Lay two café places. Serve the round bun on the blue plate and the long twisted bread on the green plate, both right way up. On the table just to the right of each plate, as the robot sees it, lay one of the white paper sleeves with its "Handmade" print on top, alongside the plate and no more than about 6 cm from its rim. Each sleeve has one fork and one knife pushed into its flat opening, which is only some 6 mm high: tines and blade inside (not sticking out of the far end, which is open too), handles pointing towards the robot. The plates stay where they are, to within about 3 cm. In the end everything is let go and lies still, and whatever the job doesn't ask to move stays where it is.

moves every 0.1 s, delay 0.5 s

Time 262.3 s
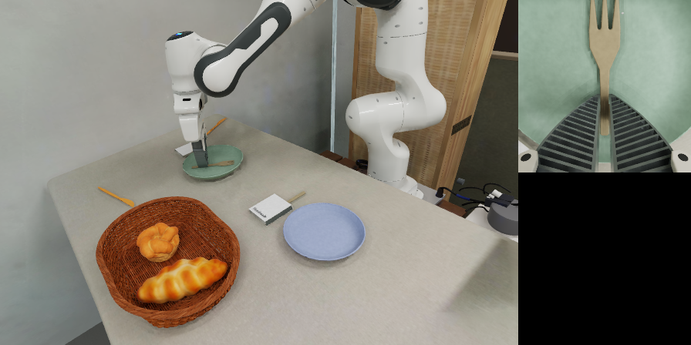C533 R443623458494600500505500400009e561512458

R505483500498502498500
R507490501499502497500
R509495500499502497500
R509496500500501496500
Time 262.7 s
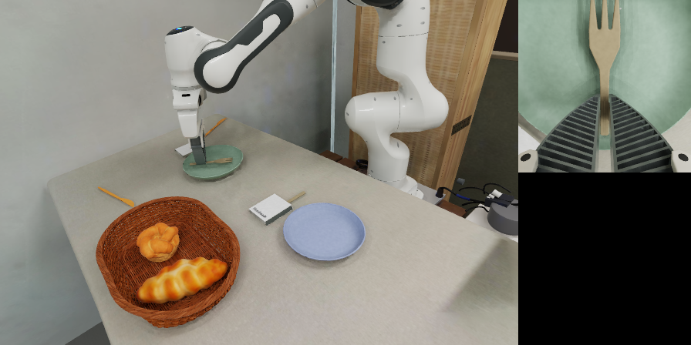C533 R442619458492600501506501400009e563511458

R508496500500501496500
R508497501500501496500
R507496501500501497500
R507496500500501497500
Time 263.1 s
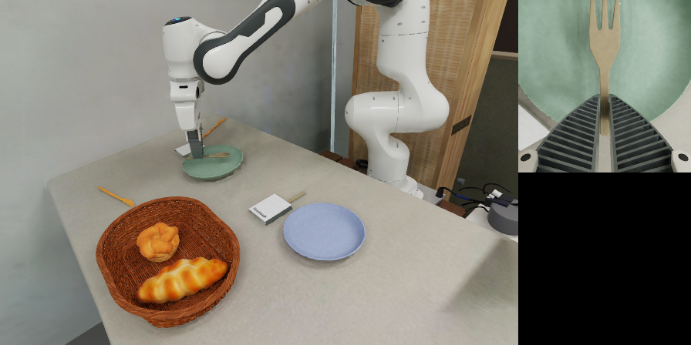C533 R441615458491600500505500400009e564511461

R507496500500502497500
R507497501499502497500
R507497501499502497500
R507497501499502497500
R507497501499502497500
R507497501500501497500
R507497501500501497500
R507497501500501497500
R507497500499502497500
R507497500499502497500
R506497500499502497500
R506496500499501497500
R505496500
R505497500
